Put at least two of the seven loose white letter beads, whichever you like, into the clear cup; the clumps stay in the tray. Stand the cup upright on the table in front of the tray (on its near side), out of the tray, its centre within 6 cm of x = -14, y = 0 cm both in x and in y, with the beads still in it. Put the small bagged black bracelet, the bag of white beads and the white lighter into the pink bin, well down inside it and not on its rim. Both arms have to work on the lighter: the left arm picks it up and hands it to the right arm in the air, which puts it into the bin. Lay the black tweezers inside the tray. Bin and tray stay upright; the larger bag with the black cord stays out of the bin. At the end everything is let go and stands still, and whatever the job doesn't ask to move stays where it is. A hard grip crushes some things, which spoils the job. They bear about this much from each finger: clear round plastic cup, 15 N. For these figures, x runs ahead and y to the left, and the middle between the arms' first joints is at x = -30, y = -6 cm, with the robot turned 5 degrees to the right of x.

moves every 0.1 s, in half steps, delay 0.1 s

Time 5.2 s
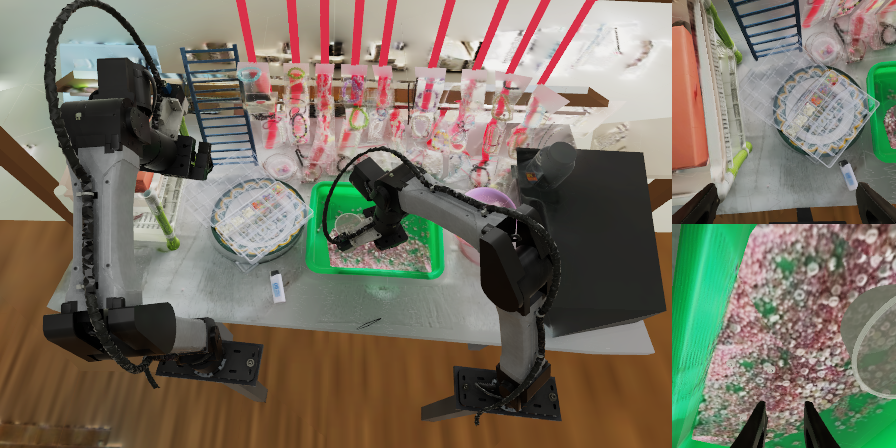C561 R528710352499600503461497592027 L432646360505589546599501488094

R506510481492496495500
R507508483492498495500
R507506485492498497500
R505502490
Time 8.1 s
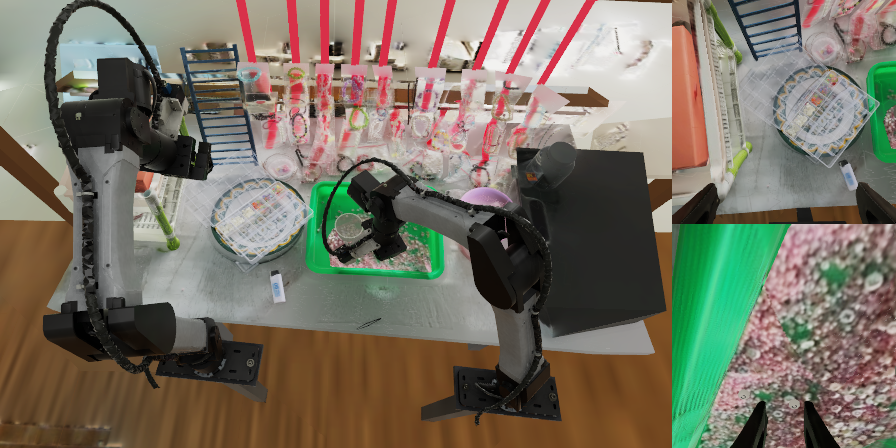C561 R529717348502600497458503591027 L432646360505589546599501488094

R500500500500500500478
R502502496498500498491
R504502496
hold
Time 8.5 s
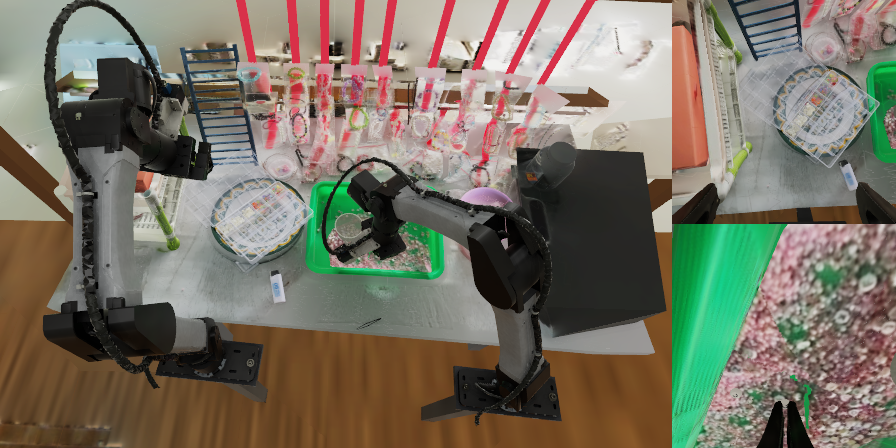C561 R529717348501600497458503591005 L432646360505589546599501488094

hold
R500502500500500500506
hold
hold
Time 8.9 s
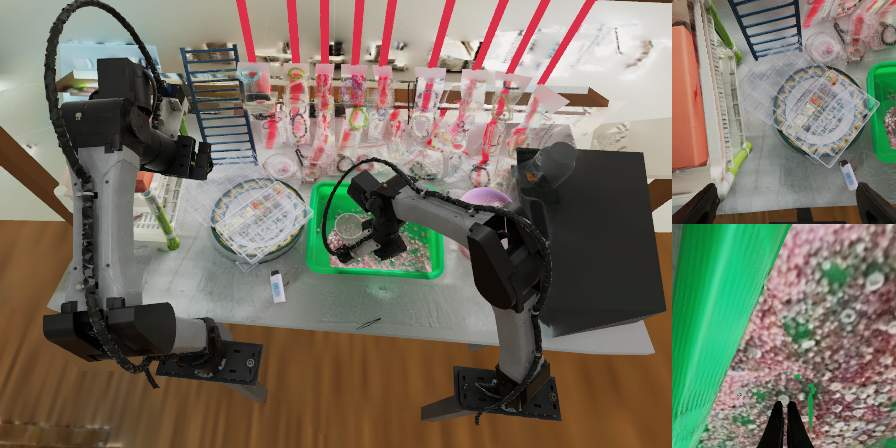C561 R529717348502600497458504591005 L432646360505589546599501488094

hold
R498466502
R500432502
R491400509
R479378518
R461398532503504510500
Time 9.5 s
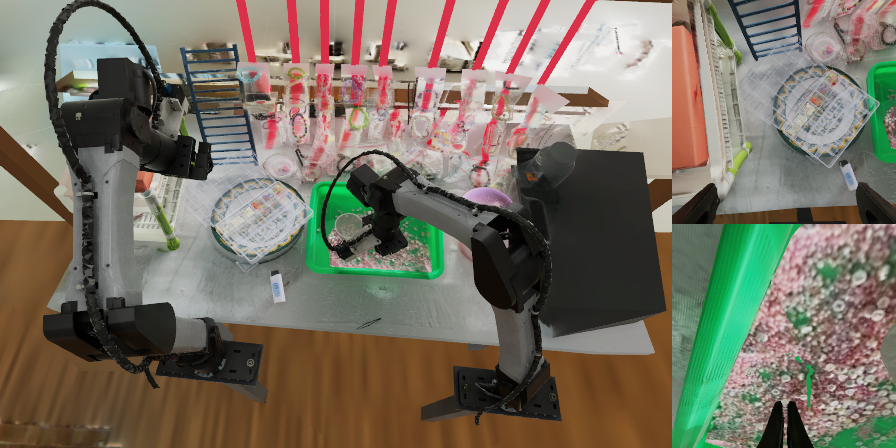C561 R528710348502600496458505591005 L432646360505589546599501488094

R449432535497508514500
R443468535491512515500
R439496537489516515500
R437502542491518517500
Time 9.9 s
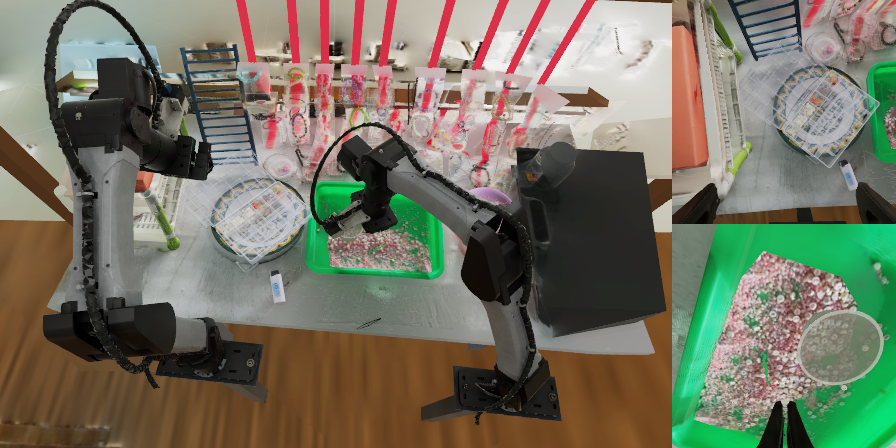C561 R519700356495600497459501591005 L432646360505589546599501488094

R441500541494518519500
R460512530495514514500
R477520516497510510500
R489524509499508506500
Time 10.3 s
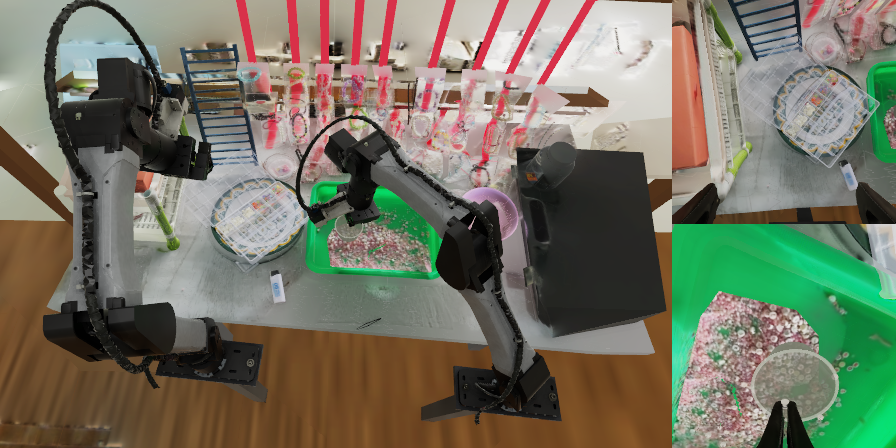C561 R511704361489599493464502593005 L432646360505589546599501488094

R489516511503506506500
R489518515505506506500
R489518517506506505500
R491518517505506506500
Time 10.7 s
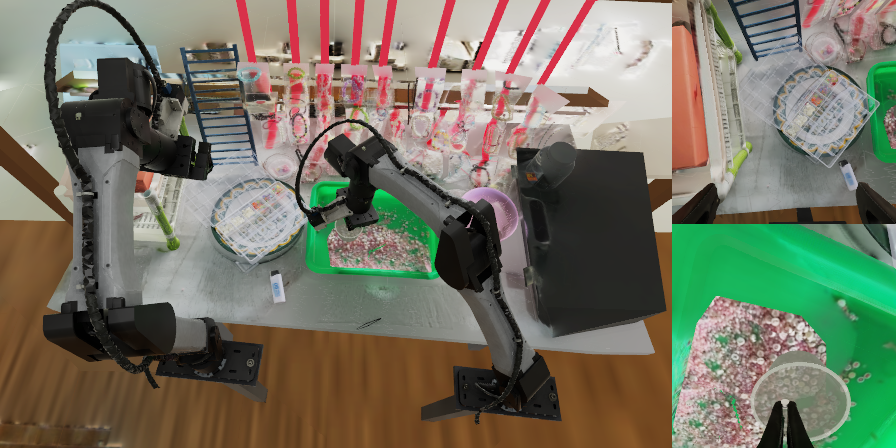C561 R511708360489599491464504593005 L432646360505589546599501488094

R491516517506506505500
R492512519507506507500
R491514517506506505500
R492510519507506507500
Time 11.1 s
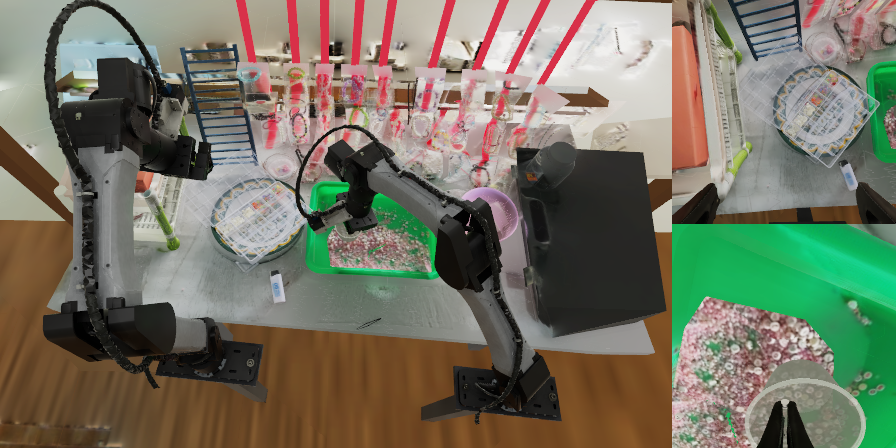C561 R511712360489599490465505593005 L432646360505589546599501488094

R490502519507506507500
R491498517506506505500
R489492517506506505500
R491492517506506505500
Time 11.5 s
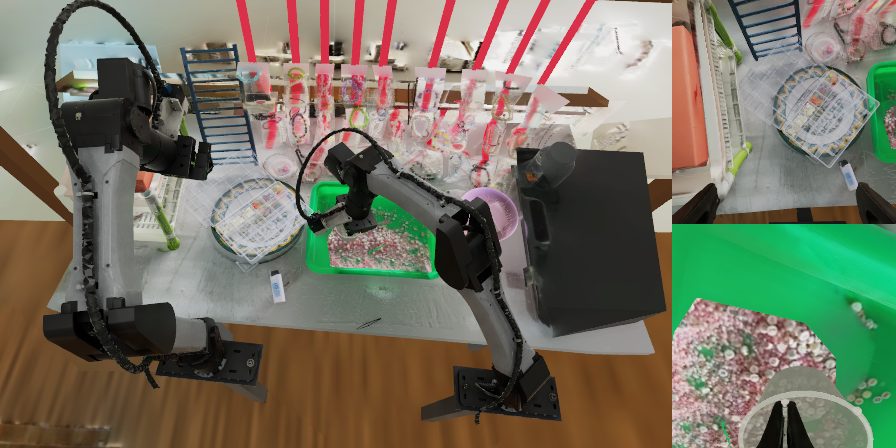C561 R511714360489599491465505593005 L432646360505589546599501488094

R493492517506506505500
R493492517506504505500
R493492515505504506500
R495492508
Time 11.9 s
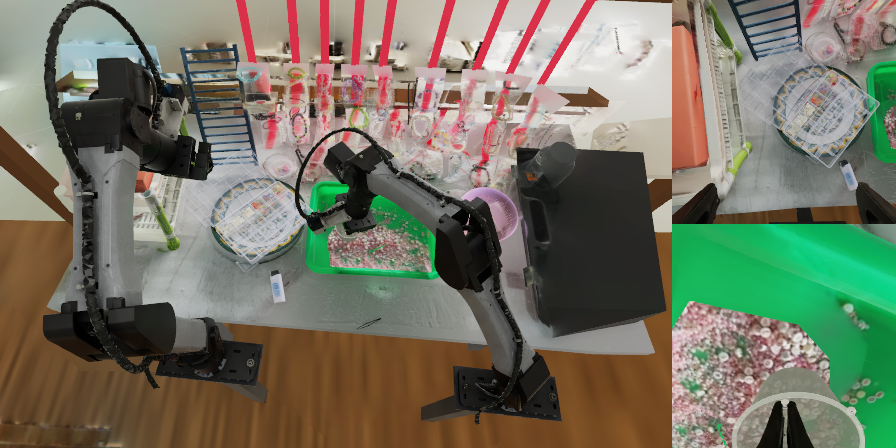C561 R510714361487599492466503594005 L432646360505589546599501488094

R497492506
R498492504
R498494504
R500494502
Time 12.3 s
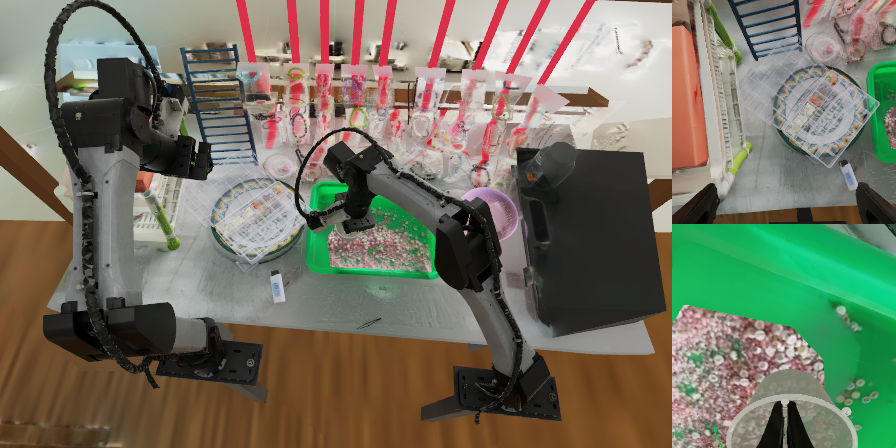C561 R510714361486599493467502594005 L432646360505589546599501488094

R500494502
R500494502
R500494502
R500494502
R500494502
R500494502
R500494502
R500494500
R500494500
R500494500
R500494500
R498494500
R500494500
R500494500
R500496500502500500514
R500496500502500500507
R500496500
hold
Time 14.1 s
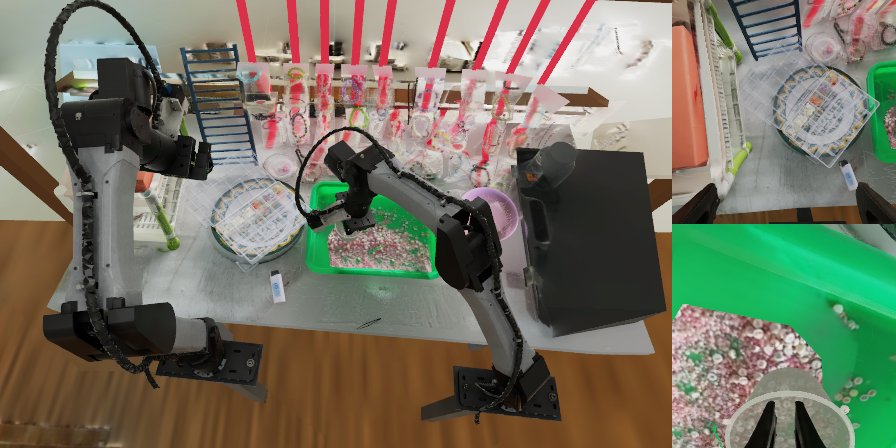C561 R510713362486599493467502594014 L432646360505589546599501488094

hold
hold
R500504498
R500478500500500496500
R502450500501500494500
